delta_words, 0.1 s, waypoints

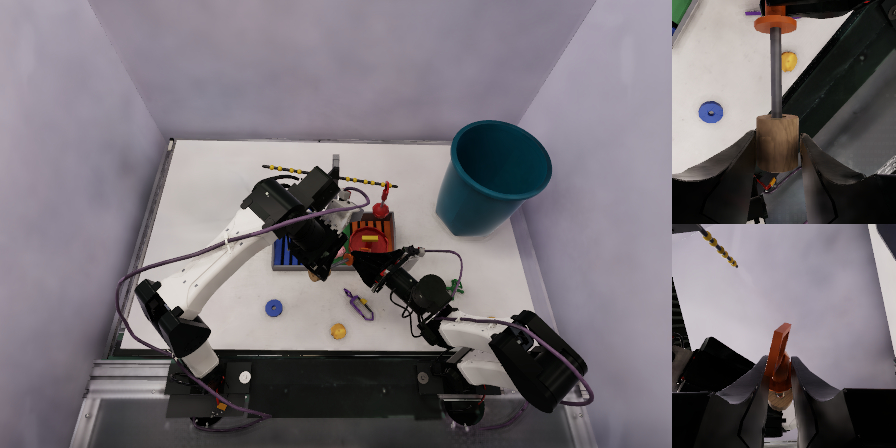R 67 785 358, -71 -5 70, -30 93 -23, 15. L -16 735 306, 42 91 -1, 64 -30 -71, 32. Camera 987, 2 87 49, 100 -2 0

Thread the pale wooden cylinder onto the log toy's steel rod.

R tipaway 0 close 15 L right 3 up 2 away 2 ccw 1 tipright 1 close 32
